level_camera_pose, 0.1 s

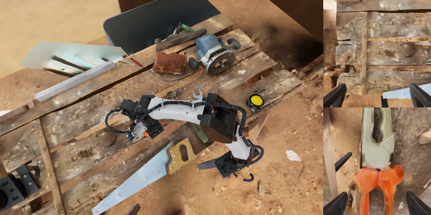R -55 759 216, 0 100 0, -63 0 77, 86. L -373 464 -9, -24 86 44, 87 0 49, 94. Camera 784, 0 92 38, 100 0 0
R486690304500600500437500577086 L407616248476586544587500549094

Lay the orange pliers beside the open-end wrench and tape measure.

R486692304499600501436499577086
